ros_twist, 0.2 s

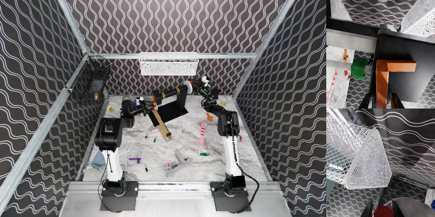R 645 -140 263, 59 73 36, 34 18 -92, 23. L 476 131 204, 46 -89 0, 17 9 98, 25. Camera -125 62 900, 63 0 -78, 0 -100 0

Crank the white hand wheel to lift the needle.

right_twist: {linear: {x: 0.002, y: -0.001, z: 0.010}, angular: {x: 0.01, y: -0.04, z: -0.02}}
right_gripper: {position: 0.040}
left_twist: {linear: {x: 0.000, y: 0.000, z: 0.000}, angular: {x: 0.00, y: 0.00, z: 0.00}}
left_gripper: {position: 0.025}
